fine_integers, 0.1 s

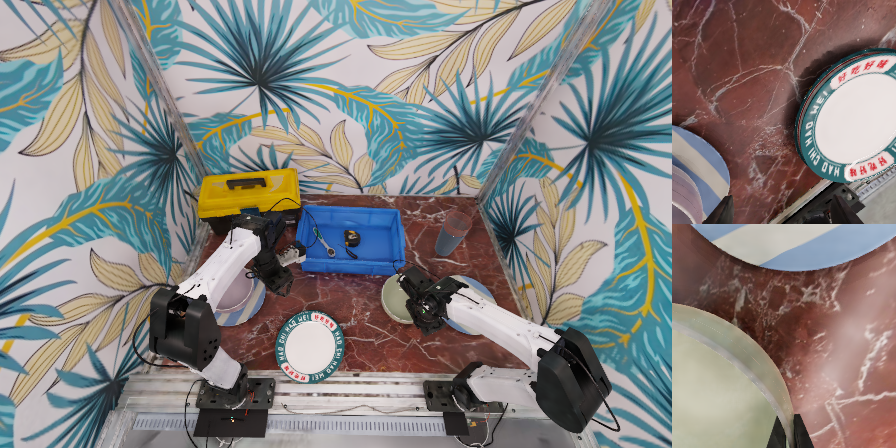R 186 -209 63, 15 -10 -98, -91 -40 -10, 5. L 242 202 147, -14 -16 -98, -67 -71 21, 56. Camera -105 49 886, 62 -1 -79, 1 -100 1
18620,-20866,6282,26095,-17215,2825,521,24170,20223,14667,27319,-10840,-1082,5570

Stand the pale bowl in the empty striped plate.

17931,-23029,9244,26058,-17067,4084,0,24170,20212,14669,27325,-10825,-1078,5643
